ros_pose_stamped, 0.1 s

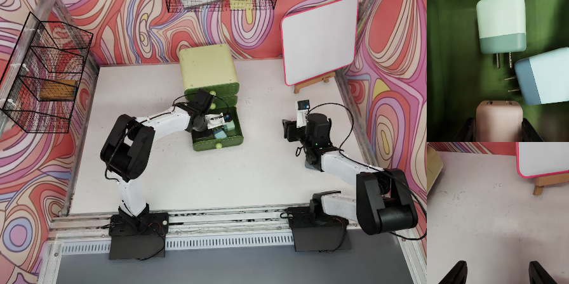R 335 -260 101, 86 12 -50, 13 -99 -1, 58. L 355 65 49, 37 -21 -91, -93 -16 -34, 43. Camera -188 39 933, 47 0 -88, -4 -100 -2
right_pose: {position: {x: 0.3350, y: -0.2603, z: 0.1013}, orientation: {x: -0.863, y: -0.056, z: -0.500, w: 0.036}}
right_gripper: {position: 0.0580}
left_pose: {position: {x: 0.3550, y: 0.0648, z: 0.0494}, orientation: {x: -0.730, y: 0.648, z: -0.212, w: 0.045}}
left_gripper: {position: 0.0425}

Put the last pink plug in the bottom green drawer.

right_pose: {position: {x: 0.3198, y: -0.2284, z: 0.1045}, orientation: {x: -0.863, y: -0.060, z: -0.500, w: 0.039}}
right_gripper: {position: 0.0586}
left_gripper: {position: 0.0558}
